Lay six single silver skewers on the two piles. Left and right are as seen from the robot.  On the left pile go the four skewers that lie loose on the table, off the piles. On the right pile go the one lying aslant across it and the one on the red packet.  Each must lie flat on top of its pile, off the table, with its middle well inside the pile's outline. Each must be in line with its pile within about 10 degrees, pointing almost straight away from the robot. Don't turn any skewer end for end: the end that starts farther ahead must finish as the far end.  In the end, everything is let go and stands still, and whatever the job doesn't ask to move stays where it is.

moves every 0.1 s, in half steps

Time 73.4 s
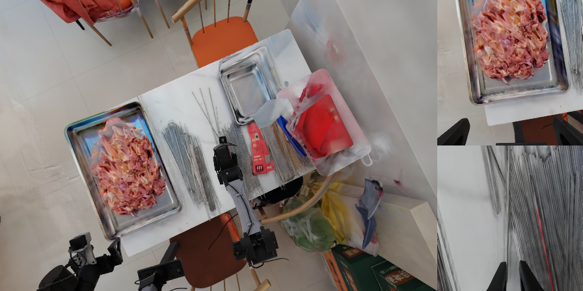C587 R509752248495596529599500516015 L407685174489590543596499527092

R493500511
R495494511
R498490510
R500488508
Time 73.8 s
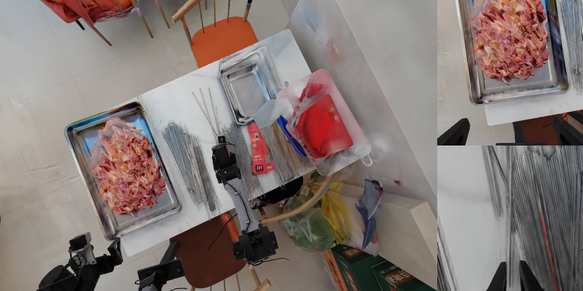C587 R508753248496596529599500515015 L407685174489590543596499527092

R500488508
R500488506
R500488506
R501492504
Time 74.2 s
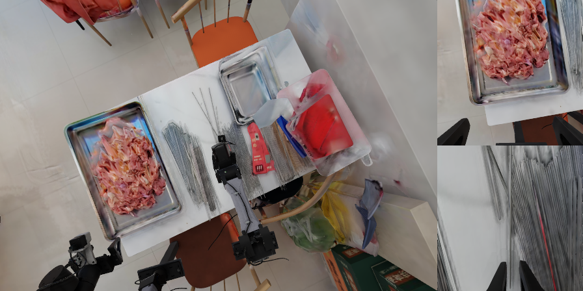C587 R508752249496595530599500514015 L407685174489590543596499527092

hold
R503500497
R503502495
R501502496
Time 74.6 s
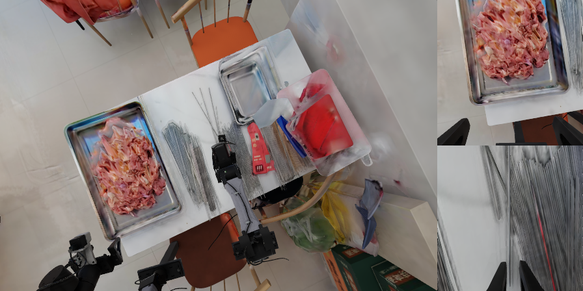C587 R508752249496596529599500513015 L407685174489590543596499527092

hold
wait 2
R496512499
R492522500500502500500
R492530500
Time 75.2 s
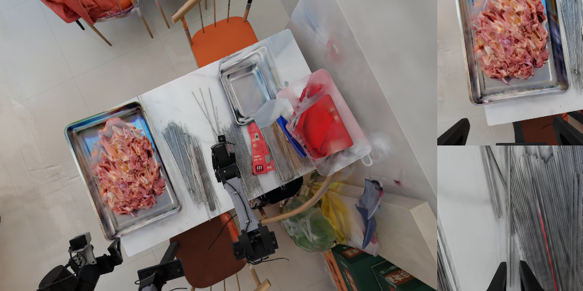C587 R508753248497596528599499513015 L407685174489590543596499527092

R494530500
R495526505
R499518504
R500522502
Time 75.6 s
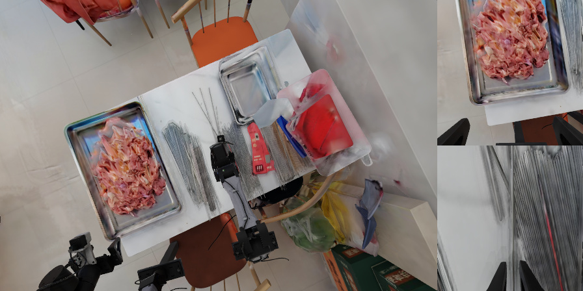C587 R507756249497596528599499512015 L407685174489590543596499527092

R500526500
R500526500
R500526500
R500524500
